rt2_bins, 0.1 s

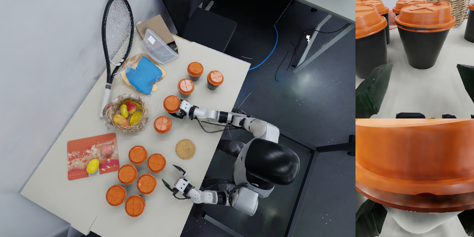R 432 -149 46, 98 8 -21, 8 -100 2, 68. L 302 171 48, 96 -22 -18, -23 -97 -1, 81. Camera 277 126 955, 11 -24 -96, -91 -41 0

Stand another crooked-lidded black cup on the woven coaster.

0 128 128 128 128 128 128 70 128 128 128 128 128 128 0
